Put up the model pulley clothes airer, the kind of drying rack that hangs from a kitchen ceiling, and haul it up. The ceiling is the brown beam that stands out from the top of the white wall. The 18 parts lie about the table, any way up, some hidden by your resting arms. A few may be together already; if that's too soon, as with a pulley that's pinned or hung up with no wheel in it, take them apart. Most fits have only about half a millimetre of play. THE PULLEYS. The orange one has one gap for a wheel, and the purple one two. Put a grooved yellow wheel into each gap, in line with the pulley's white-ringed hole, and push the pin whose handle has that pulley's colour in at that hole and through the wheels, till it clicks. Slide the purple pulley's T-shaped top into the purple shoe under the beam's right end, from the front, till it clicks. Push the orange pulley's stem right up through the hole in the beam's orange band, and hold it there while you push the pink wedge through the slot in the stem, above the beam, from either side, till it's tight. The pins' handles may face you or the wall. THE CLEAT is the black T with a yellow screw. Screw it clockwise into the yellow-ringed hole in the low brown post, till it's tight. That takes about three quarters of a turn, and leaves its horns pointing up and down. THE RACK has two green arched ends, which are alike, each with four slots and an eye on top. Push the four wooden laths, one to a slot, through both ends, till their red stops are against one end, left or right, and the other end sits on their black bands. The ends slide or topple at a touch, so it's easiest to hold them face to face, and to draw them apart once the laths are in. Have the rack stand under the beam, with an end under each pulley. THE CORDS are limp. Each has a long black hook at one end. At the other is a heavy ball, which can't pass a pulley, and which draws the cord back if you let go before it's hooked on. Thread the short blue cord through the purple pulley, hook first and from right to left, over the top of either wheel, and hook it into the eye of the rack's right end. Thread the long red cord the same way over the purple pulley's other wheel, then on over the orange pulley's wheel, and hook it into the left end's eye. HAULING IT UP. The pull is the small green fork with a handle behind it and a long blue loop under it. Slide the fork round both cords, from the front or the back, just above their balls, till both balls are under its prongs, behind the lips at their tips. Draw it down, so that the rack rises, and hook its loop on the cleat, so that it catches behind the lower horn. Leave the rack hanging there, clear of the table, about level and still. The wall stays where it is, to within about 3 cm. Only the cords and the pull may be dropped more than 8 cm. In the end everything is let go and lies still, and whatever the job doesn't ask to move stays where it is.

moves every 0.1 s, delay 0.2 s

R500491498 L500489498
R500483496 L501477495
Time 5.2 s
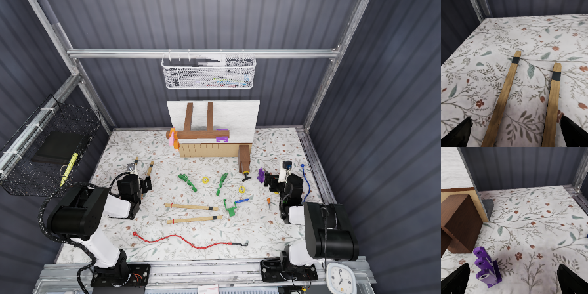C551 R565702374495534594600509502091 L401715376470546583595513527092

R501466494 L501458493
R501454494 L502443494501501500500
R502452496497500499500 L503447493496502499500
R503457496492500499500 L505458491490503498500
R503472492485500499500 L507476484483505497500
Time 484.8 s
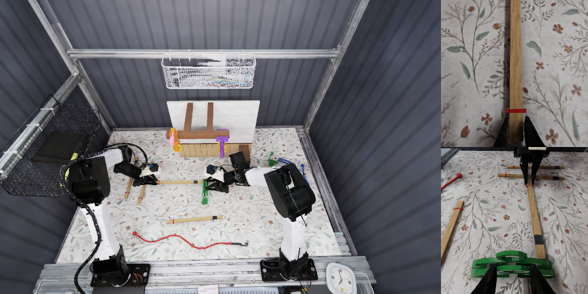C551 R486710361412548501500499600034 L425723374565576499500498400014

R501503500
R501503500
R501503499
R501503499
R501504499
R501504499 L500501501500500501490
R501504499 L499502501500500502490
R501503499 L499502501
R501503499 L499502501
R501503500 L499502501
R501503499 L499502501
R501503499 L499502501
R501503499 L499502501
R501503499 L499502501
R501503499 L499502501
R501504499 L499502500
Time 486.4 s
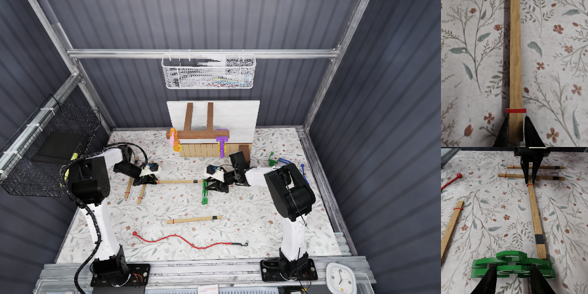C551 R486710361412548501500499600034 L425723374564577499499499400014

R501504499
R501503499
R501503499
R501503499
R501504499 L501500499
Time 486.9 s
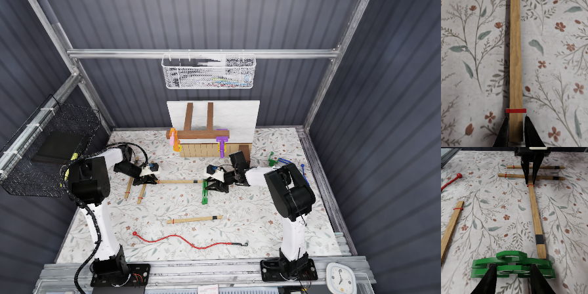C551 R486710361412548501500499600034 L425723375563577499500500400014

R501503499 L502500499
R501503499 L503500499
R501503499 L503500499
R501503499 L503500499
R501503499 L502500498
R501503499
R501504499 L501500498
R501504499 L501500498
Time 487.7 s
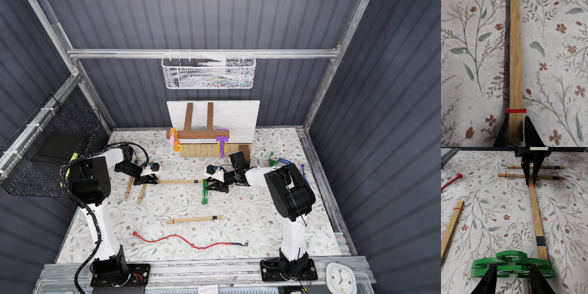C551 R486710361412548501500499600034 L426723375563577499500500400014

R501504499 L500500498
R501503499 L501500498
R501503499 L502500498
R501504499 L503500499
R501503499 L503500500
R501503499 L503500501
R501504499 L502500501
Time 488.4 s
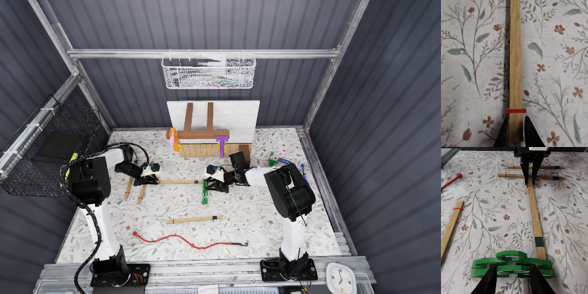C551 R486710361412548501500499600034 L426723374563577499499499400014

R501503500 L502500501
R501503499 L502500501
R501503499 L502500500
R501503499 L503500500
R501503499 L502499501
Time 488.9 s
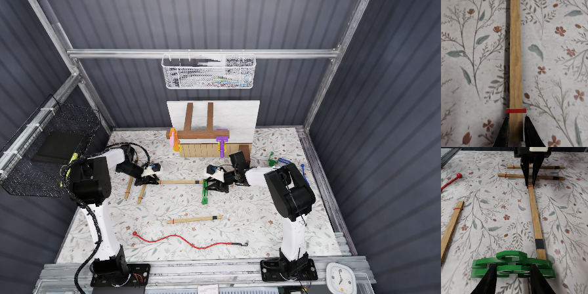C551 R486710361412548501500499600034 L427723374563577499499499400014

R501503499 L501499501
R501503500
R501503500
R501503500
R501503499
R501503499
R501503500
R501503500
R501503500
R501503500
R501503500
R501503500
R501503500
R501503500
R501503500
R501503500
R501503500 L500500502
R501503500 L500500502
R501503500 L500500503
R501504499 L500500503
R501504500 L500500503
R501503500 L501501502
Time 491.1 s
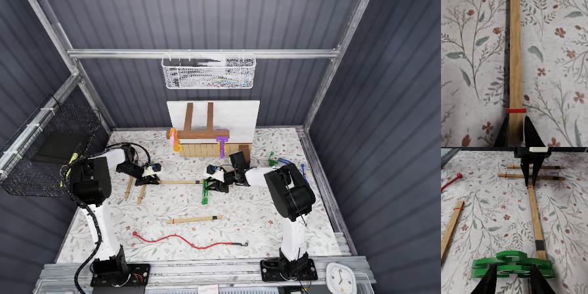C551 R486710361412548501500499600034 L427723375563578499499500400014

R501503500 L501501502
R501503500
R501503500
R501503499 L501502499
R501503499 L501502499
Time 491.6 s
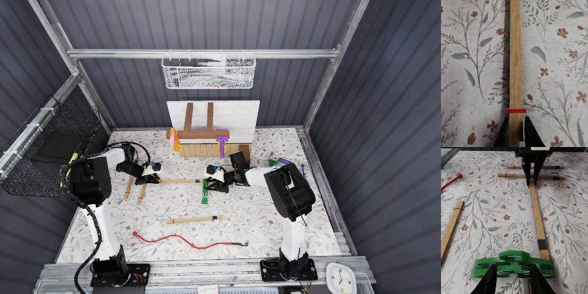C551 R486710361412548501500499600034 L427723375563578500500500400014

R501503500 L501502499
R501503500 L501503499
R501503500 L501503498
R501503499 L501503498
R501503500 L501503498
R501503500 L501503498
R501503500 L501502498
R501503500 L500501498
R501503500
R501503500
R501503500
R501504499
R501503500
R501503500
R501503500
R501503500
R501503500
R501503500
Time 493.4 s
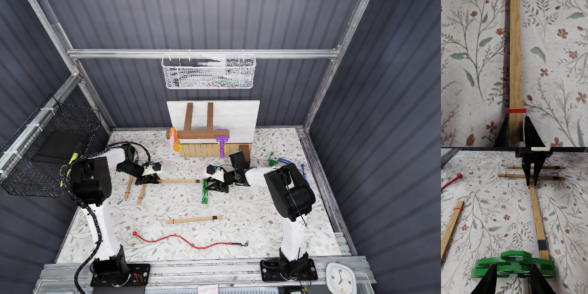C551 R486710361412548501500499600034 L428723375563577499500499400014

R501503500 L500501498
R501503500 L500501498
R501503500 L500501497
R501503500 L500501498
R501503500
R501503500
R501503499 L499499501
R501503500 L499499501
R501503500 L499499502
R501503500 L499498502
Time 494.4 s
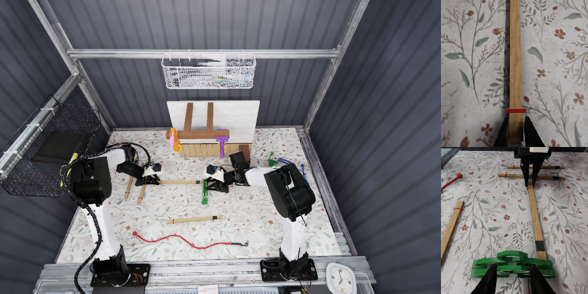C551 R486710361412548501500499600034 L428724374564577498500498400014

R501503500 L499498501
R501503500 L499498501
R501503499 L499498501
R501503499 L499498501
R501503500
R501503500 L499498501
R501503500
R501503500
R501503500
R501503500
R501503500
R501503500
R501503500
R501503500
R501503499
R501503499
R501503500
R501503500
R501503500 L500500501
R501503500
R501503500 L500500502
R501503500 L499500502
R501503500 L499500502
R501503499 L500500502
R501503500
R501503500
R501503500
R501503499
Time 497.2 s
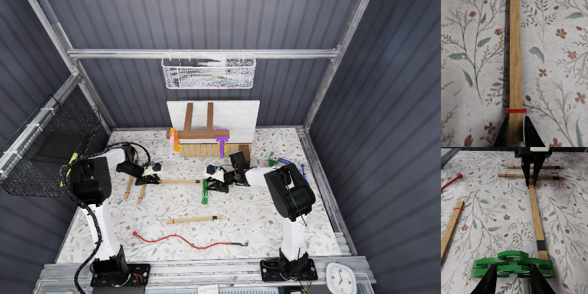C551 R486710361412548501500499600034 L428723375563577499499500400014

R501503500
R501503500
R501503500
R501504499
R501503500
R501503500
R501503500
R501503500
R501503500
R501503500
R501503500
R501503500
R501503500
R501503500
R501503500
R501503500
R501503500 L501500499500500500509
R501503500 L502499499500500501500
R501503500 L503500499
R501503500 L504500499
R501503500 L506499499
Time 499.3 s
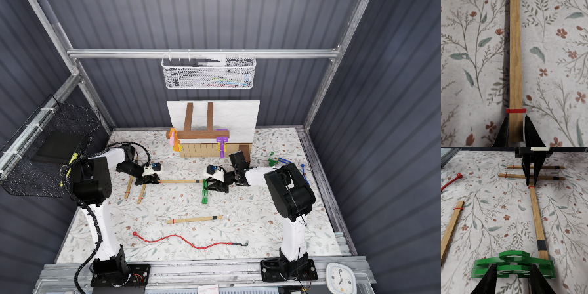C551 R486710361412548501500499600034 L428723375563577500500500400014

R501503500 L507500500
R501503500 L508500500
R501503500 L509500500
R501503500 L510500500
R501503500 L510499499
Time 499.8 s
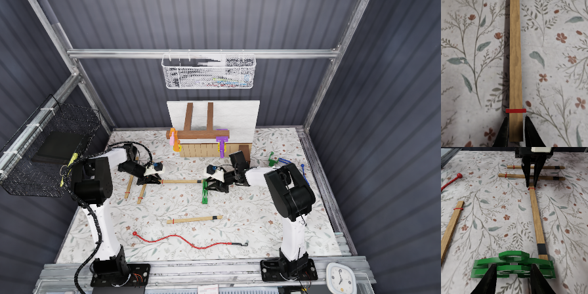C551 R486710361412548501500499600034 L430723375563578498499498400014

R501503500 L507499499
R501503500 L507498500
R501503500 L508497500
R501503500 L510497500
R501503500 L511497500
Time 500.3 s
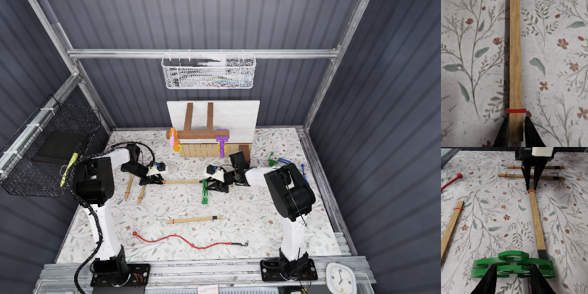C551 R486710361412548501500499600034 L432724375563578498499497400014

R501503500 L510496500
R501503499 L510495501
R501503500 L510494501503500501500
R501504500 L513494501503500501500
R501503500 L515494501503500500500
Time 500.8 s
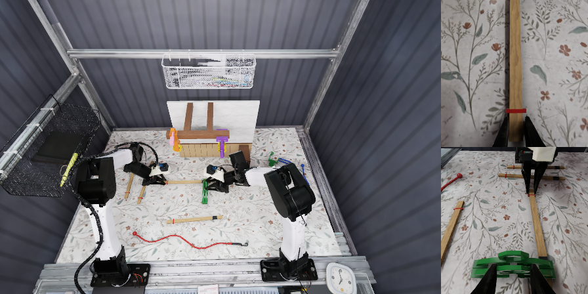C551 R486710361412548501500499600034 L435724375563578497500497400014

R501503500 L517494501503500500500
R501503500 L518494501503500500500
R501503500 L517494501503500499500
R501503500 L515494501503500499500
R501503500 L513494500503500499500
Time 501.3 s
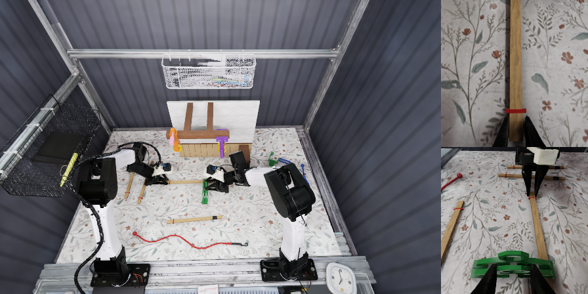C551 R486710361412548500500499600034 L439724375562578497500497400014

R501503500 L513494500503500499500
R501503500 L515494501503500500500
R501503500 L516495501503500500500
R501503500 L516495501503500499500
R501503499 L517495501503500499500
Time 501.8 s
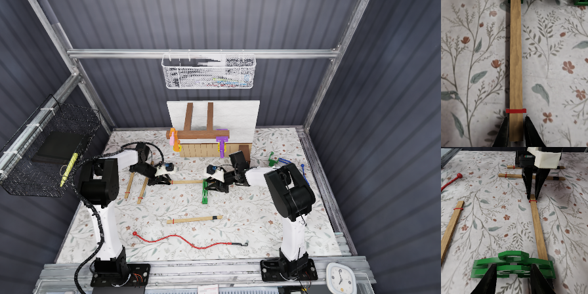C551 R486710361412548500500499600034 L442724375562578498500497400014

R501503500 L517495501503500499500
R501503500 L516495501503500499500
R501503500 L515495501503500499500
R501503500 L515495501503500499500
R501503500 L516495501504500499500
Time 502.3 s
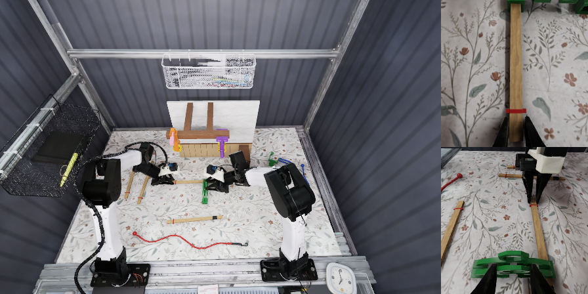C551 R486710361412548500500499600034 L445724375563578497500497400014

R501503500 L517495501504501499500
R501503500 L519495501504501499500
R501503500 L520495502504501499500
R501503500 L519495501503501499500
R501503500 L515495501503500499500
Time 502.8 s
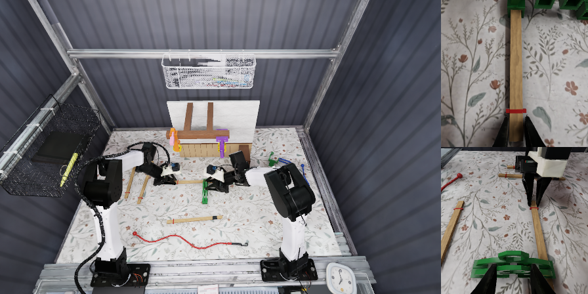C551 R486710361412548500500499600034 L449724375562578498500497400014

R501503500 L512495502
R501503500 L514495502503500499500
R501503500 L516495502504500499500
R501503500 L518495502504501499500
R501503500 L500500500500500500500
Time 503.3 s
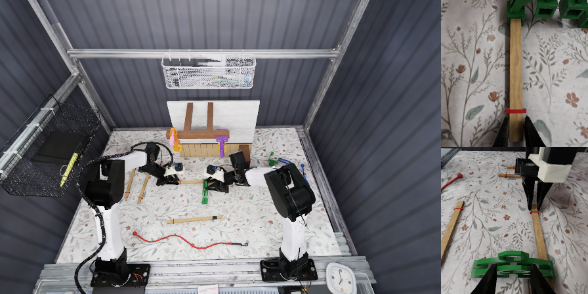C551 R486710361412548500500499600034 L451724374562578497501496400014

R501503500 L500500500
R501503500
R501503500
R501503500 L499497501502501499500
R501503500 L497495502504501499500
R501503500 L497493502505501499500
R501503500 L498494501505502499500
R501503500 L498494501505502499500
R501503500 L498494501504501499500
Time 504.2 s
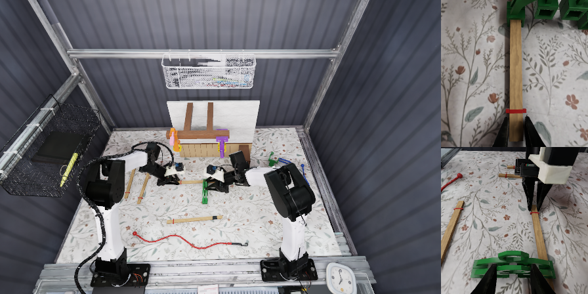C551 R486710361412548500500499600034 L452724374562578497501496400014

R501503500 L498494501504501499500
R501504500 L500494500504501499500
R501503500 L503494500504501499500
R501503500 L506494500503501499500
R501503500 L508494500503501499500
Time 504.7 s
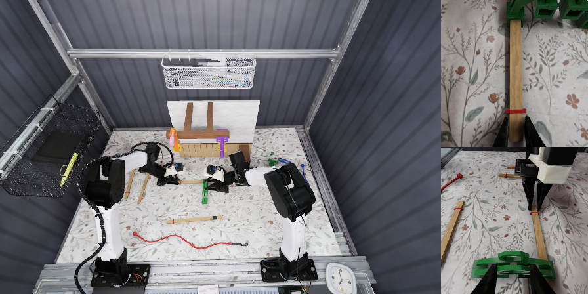C551 R486710361412548500500499600034 L452724374562578498500497400014

R501503500 L509494501503501499500
R501503500 L510494501503501499500
R501503500 L513494501503501499500
R501503500 L515494501503501499500
R501503500 L518494502503501499500
R501503500 L519494502504501499500
R501503500 L520494502504501498500
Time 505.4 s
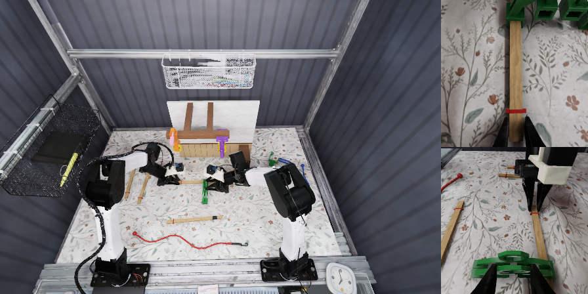C551 R486710361412548500500499600034 L452724374562578498501497400014

R501503500 L521494502504501498500
R501503500 L522494502504501498500
R501503500 L524494502504501498500
R501503500 L524494502504501498500
R501503500 L525494502504501498500
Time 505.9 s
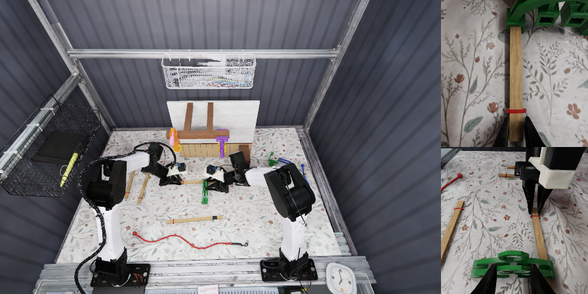C551 R486710361412548500500499600034 L455724374562578498501497400014

R501503500 L525494502504502498500
R501503500 L526494502504502498500
R501503500 L526494502504502497500
R501503500 L527494503504502497500
R501503500 L500500500500500500500
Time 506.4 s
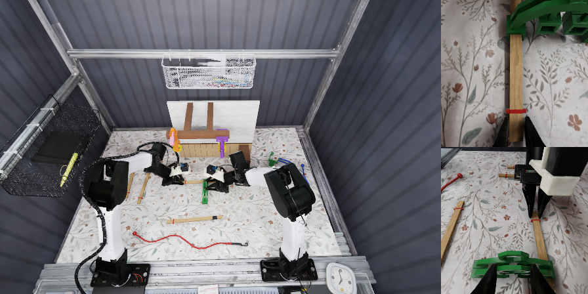C551 R486710361412548500500499600034 L458724374561579498502496400014

R501503500 L500500500
R501503500
R501503500 L502500499
R501503500 L500497500502501499500
R501503500 L498495501503502498500
R501503500 L498494502504502497500
R501503500 L498494501503502497500
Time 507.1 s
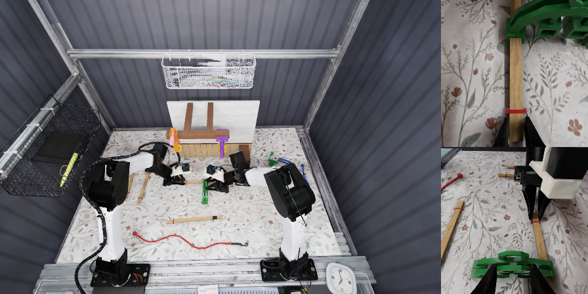C551 R486710361412548500500499600034 L458724374561579498502497400014

R501503500 L498495501503502498500
R501504500 L499495500502501498500
R501504500 L500495500
R501503500 L502495500
R501503500 L504495499
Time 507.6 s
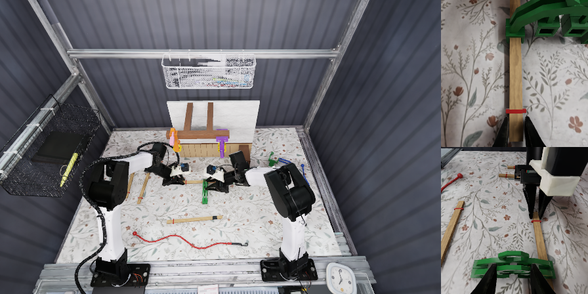C551 R486710361412547500500499600034 L458724374562578498500498400014

R501503500 L507495499
R501503500 L510495500
R501503500 L512495500
R501503500 L511495501
R501503500 L514495501
R501503500 L516495501
R501503500 L516495501
R501503500 L516496501
R501503500 L516496502
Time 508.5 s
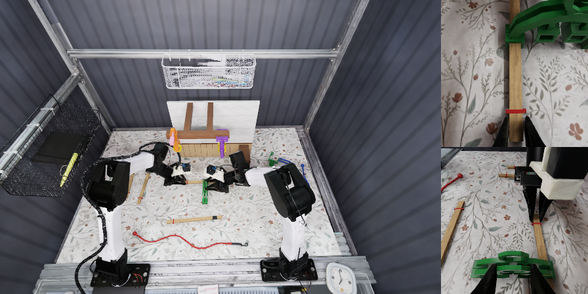C551 R486710361412547500500499600034 L460724374563578498500498400014

R501503500 L515496502
R501503500 L515496502
R501503500 L515497502
R501503500 L516497502
R501503500 L516497502
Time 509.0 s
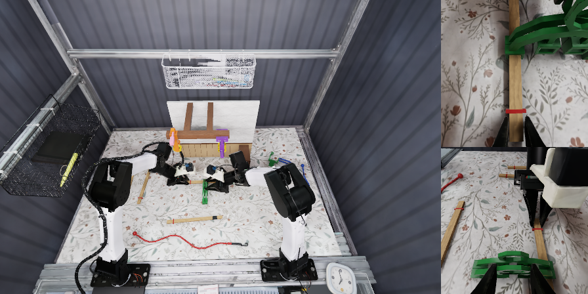C551 R486710361412547500500499600034 L464724374563578499500498400014

R501503500 L516497502
R501503500 L516497502
R501503501 L516498502
R501503500 L517498503502501499500
R501503501 L517498503
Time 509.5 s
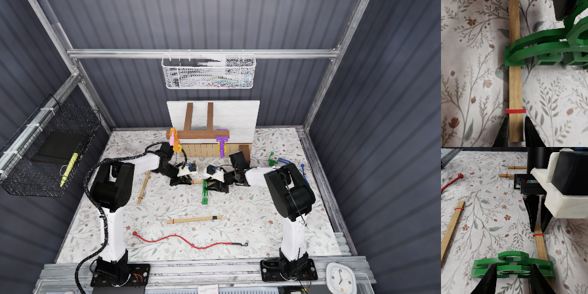C551 R486710361412547500500499600034 L467723374563578499501498400014

R501503501 L518498503
R501503501 L519498503
R501503501 L519499503
R501503501 L517499503
R501503501 L514499503
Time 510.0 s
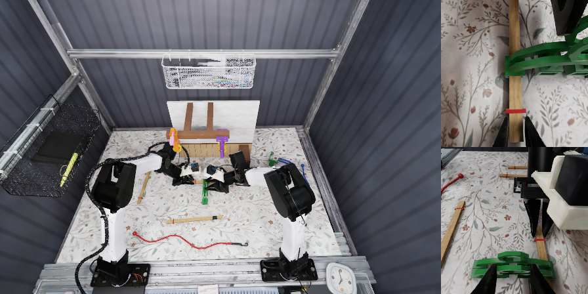C551 R486710361412547500500499600034 L470723374563578499500499400014

R501503501 L512500503
R501503501 L512500503
R501503501 L512500503
R501503501 L512500503
R501503501 L510500503
R501503501 L506500502
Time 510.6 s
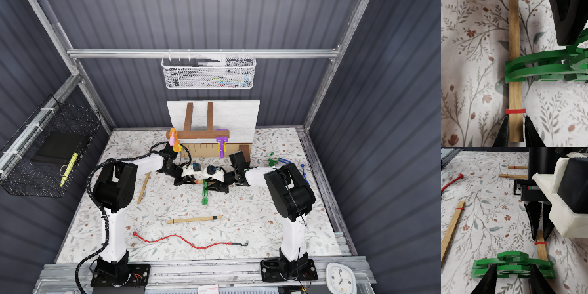C551 R486710361412547500500499600034 L472723374563578499500499400014

R501503501 L501499502
R501503501 L499499502
R501503501
R501503501 L499499502
R501503501 L499499502
R501503501
R501503501
R501503501
R501503501 L499499501500499500514
R501503501 L500499501500500500512
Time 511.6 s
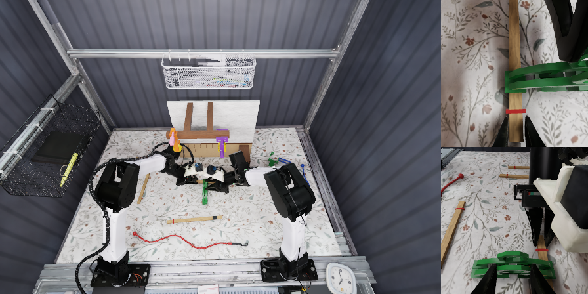C551 R486710361412547500499499600034 L474723374563577499499500400014

R501503501 L499500501500500500506
R501503501 L498502500
R501503501 L497504499
R501503501 L498504498
R501503501 L497503499
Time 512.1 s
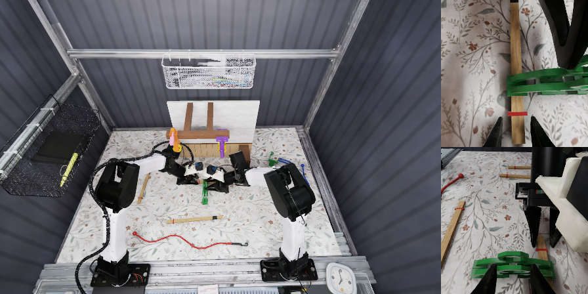C551 R486710361412547500499499600034 L475722375565576499499500400026

R501503501 L496503499
R501503501 L493500499
R501503501 L490497499
R501503501 L485491499
R501503501 L482485498
R501503501 L478475497
R501503501 L475466496502500501500
R501503501 L473463485503500500508
R501503501 L473464474504500500508
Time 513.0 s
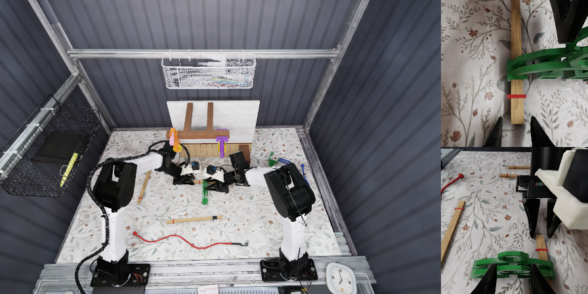C551 R486710361412547500499499600034 L469722374564577498501496400026

R501503501 L474472464
R501503501 L476483457500501500500
R501503501 L478490456
R501503501 L478494454500500500500
R501503501 L479492455
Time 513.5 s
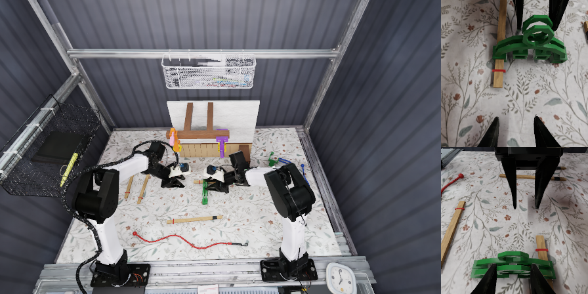C551 R486710361412547500499499600034 L458713363563577500503498400034

R501503501 L479490458503499499500
R501503501 L479490461504499499500
R501503501 L479492461503499499500
R501503501 L479493460503500499500
R501503501 L479494458
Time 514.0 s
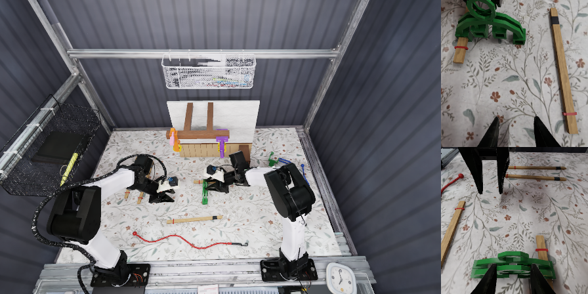C551 R486710361412547500499499600034 L450712348563578501506497400034

R501503501 L482499455501501499500
R501503501 L487503457500501499500
R501503501 L491506460
R501503501 L493505468
R501503501 L498507477
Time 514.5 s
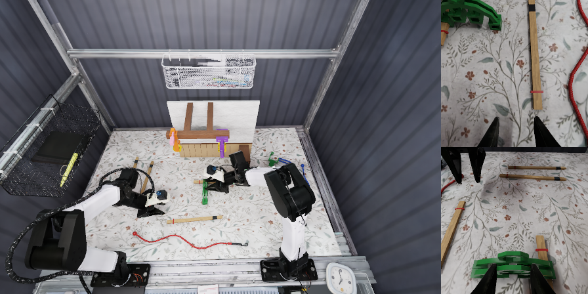C551 R486710361412547500499499600034 L442712333563577505508500400034

R501503501 L503509483
R501503501 L505510487
R501503501 L505509491
R501503501 L505505494
R501503501 L505506495
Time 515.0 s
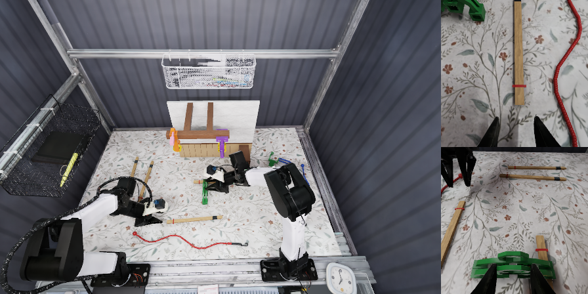C551 R486710361412547500499499600034 L441716327563577504507499400034

R501503501 L506506496
R501503501 L506508495
R501503501 L505508495
R501503501 L503507495
R501503501 L502505494
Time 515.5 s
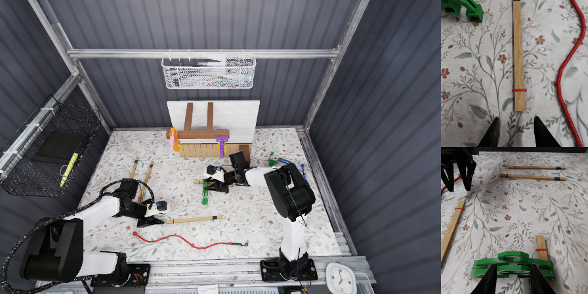C551 R486710361412547500499499600034 L443718328564577505507501400034

R501503501 L501503494
R501503501 L501503493
R501503501 L501503493
R501503501 L501503493
R501503501 L501502493
R501503501 L501501495
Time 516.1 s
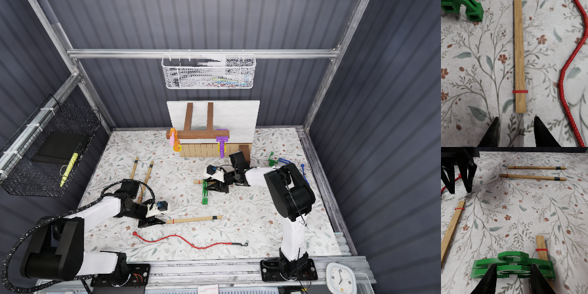C551 R486710361412547500499499600034 L443718328564577506507501400034

R501503501 L501500497
R501503501
R501503501
R501503501
R501503501
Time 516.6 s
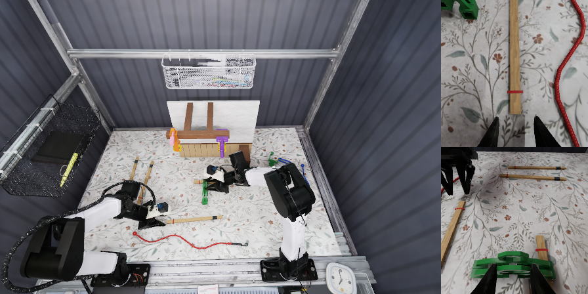C551 R486710361412547500499499600034 L444719326564577504507499400034

R501503501 L502502500
R501503501 L505505500500499499500
R501503501 L508509501
R501503501 L508510503
R501503501 L507509506
R501503501 L506508507
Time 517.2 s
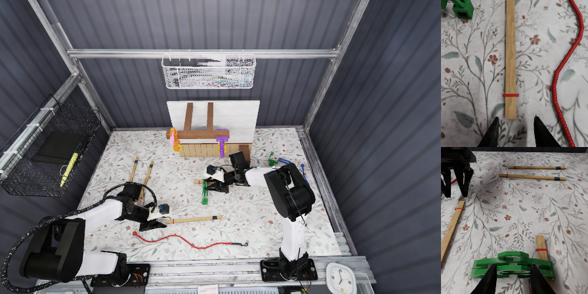C551 R486710361412547500499499600034 L446721325564577503507499400034

R501503501 L506508507
R501503501 L506509506
R501503501 L504508506
R501503501 L503507506
R501503501 L502506506
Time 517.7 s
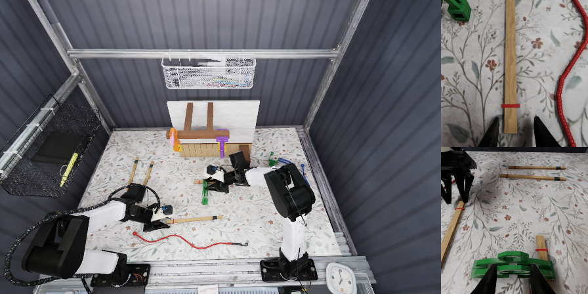C551 R486710361412547500499499600034 L448723325565576504507499400034

R501503501 L501506505
R501503501 L500505504
R501503501 L499504504
R501503501 L499504504
R501503501 L499504504
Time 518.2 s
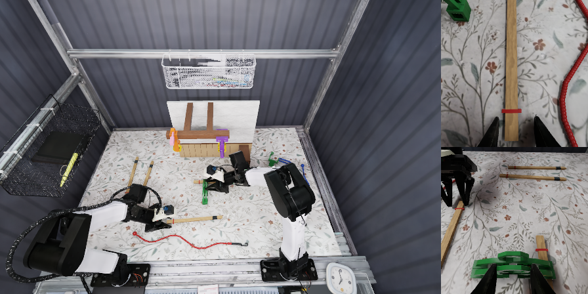C551 R486710361412547500499499600034 L449724326565576504508499400034

R501503501 L499504504
R501503501 L499503503
R501503501 L498502503
R501503501 L498502502
R501503501 L498502502
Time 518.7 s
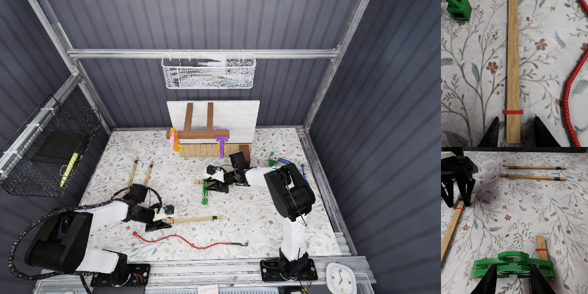C551 R486710361412547500499499600034 L449725326565576504508499400034

R501503501 L498502501
R501503501 L498502501
R501503501 L498501501
R501503501 L498501501
R501503501 L498501501
R501503501 L497501501
R501503501 L498501501
R501503501 L498501501
R501503501 L498501500500500501466
R501503501 L498501500500500501466
R501503501 L499502498499500501487
